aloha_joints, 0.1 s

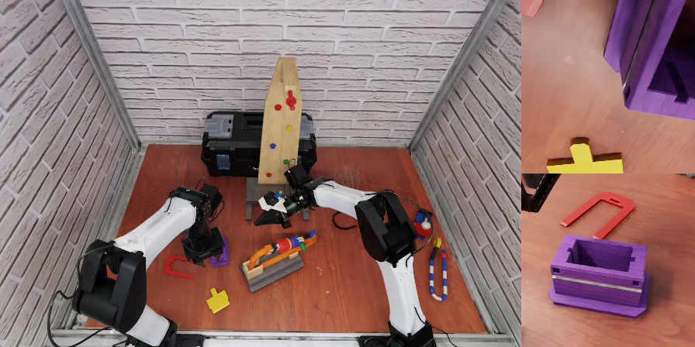R joints 30 129 91 -31 -68 -69, 330 64 93, -34 88 -34, 93 37 3, 0. L joints -20 89 63 -72 9 -44, 207 201 90, -18 -12 -98, 43 -90 3, 33. Camera -116 65 887, 63 -1 -78, 1 -100 1
[-0.342, 1.546, 1.100, -1.255, 0.165, -0.775, 0.36, 0.527, 2.246, 1.595, -0.542, -1.192, -1.209, 0.00]

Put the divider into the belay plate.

[-0.317, 1.522, 1.050, -1.292, 0.213, -0.806, 0.35, 0.527, 2.246, 1.595, -0.542, -1.192, -1.209, 0.00]
